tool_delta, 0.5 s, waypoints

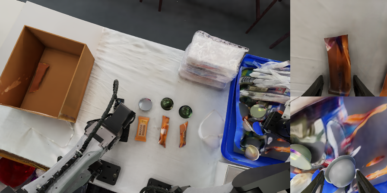R 462 712 52, 12 99 10, 84 -5 -53, 53. L -104 760 49, 2 99 16, 99 0 -16, 50. Camera 775, 0 97 23, 100 0 0

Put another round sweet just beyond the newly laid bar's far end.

R502501502500501500483 L500500501500500500501
